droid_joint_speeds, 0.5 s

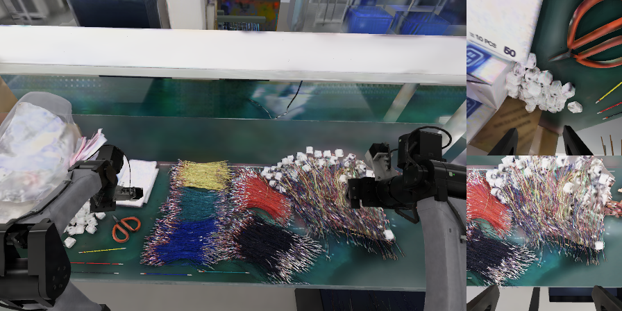R joints -13 76 98 -84 -5 -11, 276 -355 303, 46 -1 -89, -1 -100 1, 92. L joints 3 95 75 -56 -26 77, 344 407 129, 18 46 -87, -91 -25 -32, 47. Camera -70 -17 820, 68 0 -74, 2 -100 2

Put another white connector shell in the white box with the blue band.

[0.00, 0.00, 0.00, 0.00, 0.00, 0.00, 0.00, 0.25, -0.54, -0.50, 0.11, 0.33, -0.11, 0.48]
